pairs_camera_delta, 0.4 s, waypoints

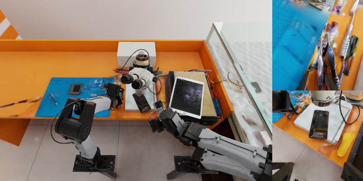R 108 137 777, -37 -18 91, 87 -41 27, 89. L -143 72 954, -6 6 100, 92 -38 8, 28. Camera 841, -1 -57 -82

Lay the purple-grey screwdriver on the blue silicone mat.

R: position x=-4 y=-7 z=-6 rotation rx=+0.9 ry=-0.9 rz=+0.1 grip=+1 | L: position x=+0 y=+9 z=+2 rotation rx=-1.5 ry=+0.3 rz=+0.5 grip=-12
